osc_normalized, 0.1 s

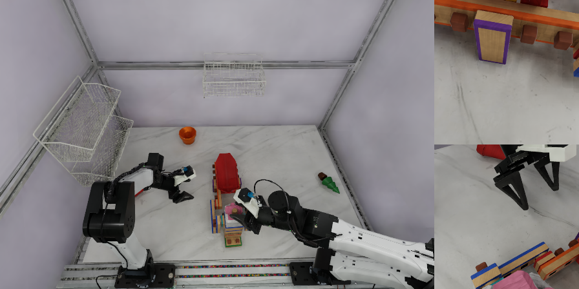R 156 -8 208, 39 79 -47, 90 -44 0, 44. L 312 169 70, 13 -73 -67, -97 -23 6, 83. Camera -127 62 878, 65 -1 -76, -2 -100 0

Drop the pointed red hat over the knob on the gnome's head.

[-0.026, -0.050, 0.063, -0.003, 0.002, 0.007, 0.06, 0.024, 0.049, -0.004, 0.070, 0.033, 0.028, -0.77]
